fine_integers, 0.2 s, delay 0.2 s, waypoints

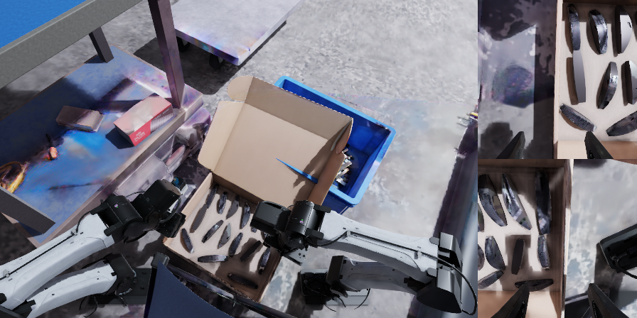R 73 -145 119, 1 2 -100, -49 -87 -2, 60. L 161 167 115, 33 -19 -92, -49 -87 1, 60. Camera -92 -16 884, 51 -1 -86, 0 -100 1
7307,-14484,11914,-30218,7846,-92,6012,16133,16665,11467,28884,-7464,5699,6023

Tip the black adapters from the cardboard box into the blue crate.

6910,-14930,11816,-30376,7901,-24,5982,15648,17171,11078,29075,-7529,5505,5950
